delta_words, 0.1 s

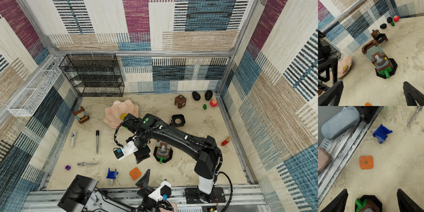R -126 699 276, -36 91 -21, -55 -2 84, 74. L -20 707 178, 26 16 95, 76 57 -31, 90. Camera 893, -1 77 64, 100 1 0

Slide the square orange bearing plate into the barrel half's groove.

R right 2 down 35 near 9 tipaway 5 ccw 6 tipright 8 close 1 L right 0 tipaway 0 open 1
